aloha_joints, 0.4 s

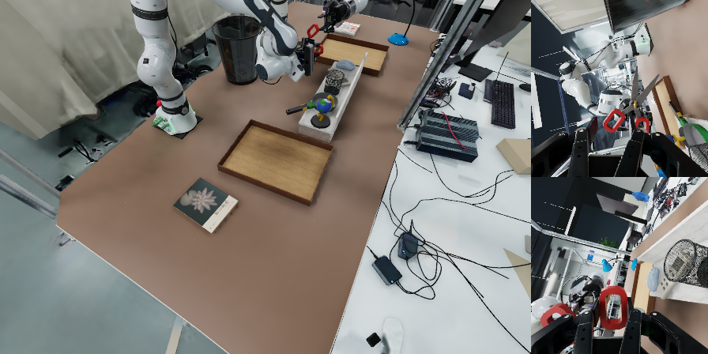R joints 29 13 7 -129 134 125 -81, 487 -28 279, 31 95 -9, 24 -17 -96, 40. L joints 18 18 -36 -124 -81 99 -118, 435 126 327, -30 -95 -3, 24 -5 -97, 49. Camera 839 -1129 866, -29 49 -82, 87 49 -1
[0.317, 0.321, -0.636, -2.158, -1.410, 1.721, -2.067, 0.56, 0.498, 0.227, 0.118, -2.258, 2.336, 2.190, -1.409, 0.46]

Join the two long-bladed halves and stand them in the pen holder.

[0.404, 0.245, -0.576, -2.209, -1.340, 1.586, -2.069, 0.57, 0.526, 0.278, 0.093, -2.077, 2.206, 2.332, -1.553, 0.01]
